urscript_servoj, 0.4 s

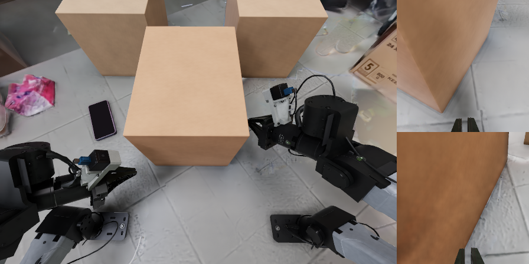R joints 24 59 31 -8 -14 9, 276 -145 144, 62 54 -57, 47 -84 -27, 7. L joints -5 23 24 -51 47 37, 130 174 141, 36 -77 -52, -89 -46 7, 7. Camera 58 4 554, 41 0 -91, 1 -100 0
servoj([0.4133, 1.0248, 0.5365, -0.1422, -0.2417, 0.1596]) # right
rq_move(235) # right
servoj([-0.0936, 0.4094, 0.4107, -0.8874, 0.8255, 0.6528]) # left
rq_move(237) # left

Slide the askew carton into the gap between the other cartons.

servoj([0.5629, 0.7361, 0.4198, -0.2739, -0.1390, 0.1015]) # right
rq_move(233) # right
servoj([-0.3312, 0.3105, 0.3665, -0.8144, 0.5324, 0.4943]) # left
rq_move(239) # left
